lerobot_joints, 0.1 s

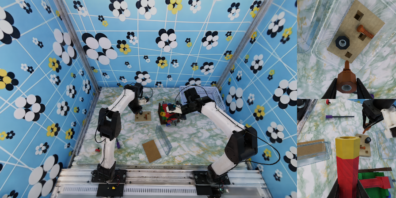R joints 21 94 81 -53 -44 -72, 308 -64 211, 3 75 -66, 97 13 19, 26. L joints -20 120 109 -77 0 33, 394 169 122, 5 0 -100, -80 -60 -4, 28. Camera -124 65 896, 64 1 -77, 1 -100 0
{"right_j1.pos": 20.6, "right_j2.pos": 94.5, "right_j3.pos": 81.2, "right_j4.pos": -53.3, "right_j5.pos": -43.9, "right_j6.pos": -72.3, "right_grip.pos": 27, "left_j1.pos": -19.9, "left_j2.pos": 119.9, "left_j3.pos": 109.2, "left_j4.pos": -76.7, "left_j5.pos": 0.3, "left_j6.pos": 33.4, "left_grip.pos": 29}

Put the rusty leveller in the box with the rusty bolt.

{"right_j1.pos": 20.6, "right_j2.pos": 94.5, "right_j3.pos": 81.2, "right_j4.pos": -53.3, "right_j5.pos": -43.9, "right_j6.pos": -72.3, "right_grip.pos": 0, "left_j1.pos": -20.2, "left_j2.pos": 121.6, "left_j3.pos": 109.2, "left_j4.pos": -76.0, "left_j5.pos": 0.7, "left_j6.pos": 35.9, "left_grip.pos": 0}
